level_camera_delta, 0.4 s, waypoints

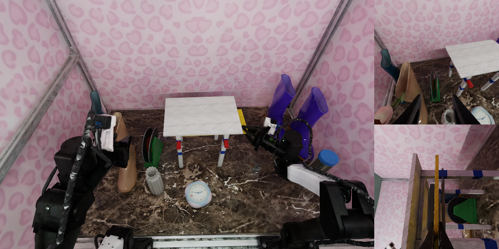R 222 645 508, -74 0 67, 0 100 0, 5. L -205 476 345, 18 34 92, 98 0 -19, 44. Camera 892, -2 77 64, 100 2 0

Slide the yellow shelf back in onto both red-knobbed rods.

R487500502500502501495 L499500501500501500501
